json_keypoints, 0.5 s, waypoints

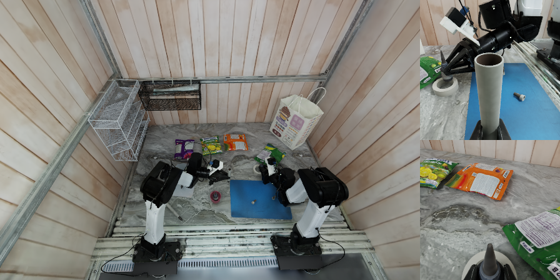R 378 -234 61, 88 35 -33, 37 -93 -1, 24. L 302 -28 115, -16 -98 -11, -99 16 2, 13. Camera -117 61 905, 64 -1 -76, -3 -100 -2
{"right": {"points": [273.3, -276.3, 100.4, 370.3, -213.5, 61.3, 386.7, -254.6, 60.9]}, "left": {"points": [321.5, 89.4, 128.3, 286.0, -25.6, 115.4, 318.3, -30.9, 114.8]}}

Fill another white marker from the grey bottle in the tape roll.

{"right": {"points": [280.6, -273.3, 82.8, 382.6, -222.6, 44.0, 390.0, -241.3, 44.1]}, "left": {"points": [320.4, 89.6, 128.7, 292.0, -26.6, 115.0, 311.7, -29.7, 114.7]}}
